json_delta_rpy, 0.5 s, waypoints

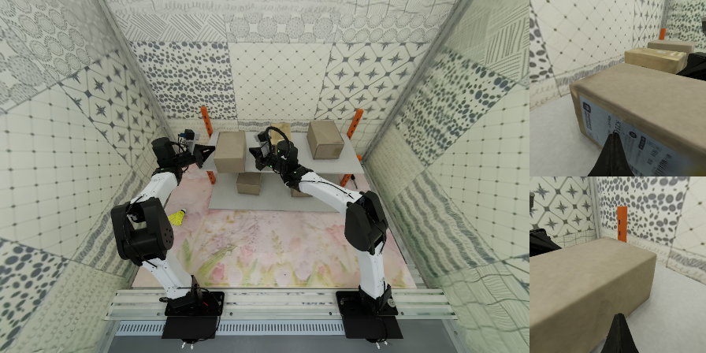R 504 112 297, 63 77 -9, 77 -63 -1, 0. L 514 277 300, 61 -79 -7, -79 -61 2, 0. Camera -36 57 783, 63 0 -77, 0 -100 0

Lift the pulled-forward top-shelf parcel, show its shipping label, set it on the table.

{"right": {"position": {"x": 0.3, "y": 0.9, "z": -1.9}, "rotation": {"roll": -0.2, "pitch": 0.1, "yaw": 0.2}, "grip": 0.01}, "left": {"position": {"x": 0.3, "y": 2.7, "z": -2.5}, "rotation": {"roll": -0.1, "pitch": 0.9, "yaw": 0.9}}}
